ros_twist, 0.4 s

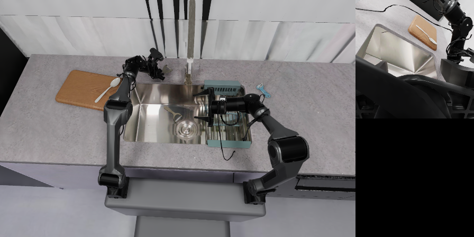R 298 -34 401, 19 93 -31, 83 2 56, 85. L 587 161 275, 45 -39 -80, 67 74 2, 32. Camera -193 18 1177, 48 3 -87, 4 -100 -1

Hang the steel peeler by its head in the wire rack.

right_twist: {linear: {x: 0.000, y: 0.000, z: 0.000}, angular: {x: 0.00, y: 0.00, z: 0.00}}
right_gripper: {position: 0.085}
left_twist: {linear: {x: -0.094, y: -0.015, z: 0.058}, angular: {x: 0.10, y: -0.13, z: -0.28}}
left_gripper: {position: 0.000}
